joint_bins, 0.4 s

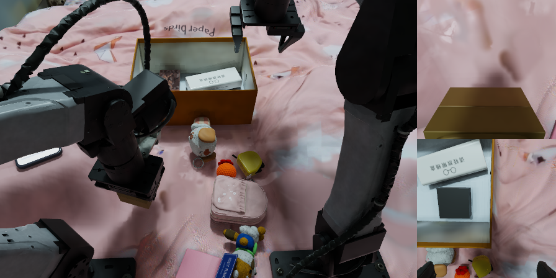R joints 14 109 111 -80 1 13, 387 -126 327, 20 3 -98, 1 -100 -3, 89. L joints -39 63 41 -64 -2 -21, 132 116 204, 8 -2 -100, -32 -95 0, 56. Camera -130 11 677, 62 -5 -78, -5 -100 2

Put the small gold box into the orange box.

128 128 128 128 128 128 245 128 128 132 124 128 128 146
